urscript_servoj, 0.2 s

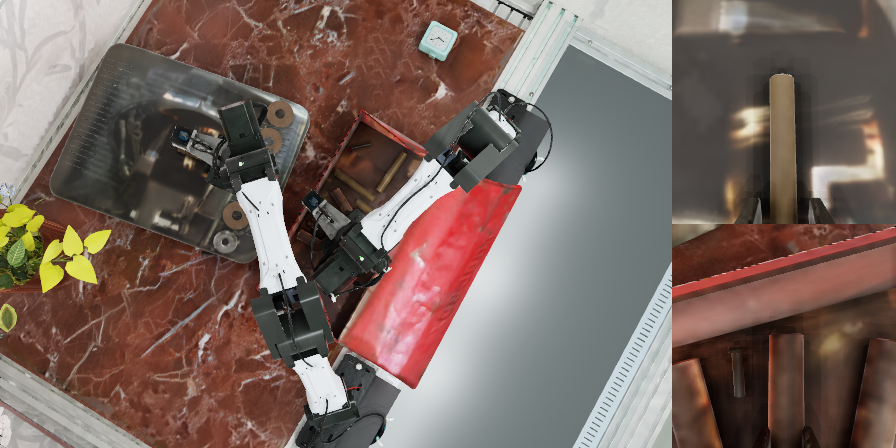R joints 73 115 72 -47 26 87, 176 11 21, 42 -12 -90, -25 -97 1, 17. L joints -42 124 104 -47 -27 -45, 426 21 108, 55 10 -83, 15 -99 -1, 26. Camera 102 123 1292, 6 -10 -99, -86 -51 0
servoj([1.2672, 2.0067, 1.2634, -0.8177, 0.4540, 1.5211]) # right
rq_move(209) # right
servoj([-0.7332, 2.1712, 1.8206, -0.8216, -0.4646, -0.7861]) # left
rq_move(184) # left

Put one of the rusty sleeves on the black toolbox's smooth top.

servoj([1.2632, 1.9882, 1.3040, -0.8692, 0.4480, 1.5168]) # right
rq_move(255) # right
servoj([-0.7293, 2.1305, 1.8627, -0.8846, -0.4553, -0.7679]) # left
rq_move(168) # left
